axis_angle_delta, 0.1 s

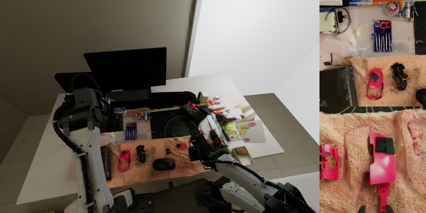R 215 -144 28, 46 3 -89, 6 -100 -1, 18. L 270 258 299, 46 1 -89, 0 -100 -1, 94. Camera -49 63 804, 62 -4 -79, -9 -100 -2

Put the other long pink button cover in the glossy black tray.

right position: 0.5 0.0 0.7; rotation: -0.04 -0.86 -0.51 1.9; gripper: 1.9
left position: 0.0 0.0 0.0
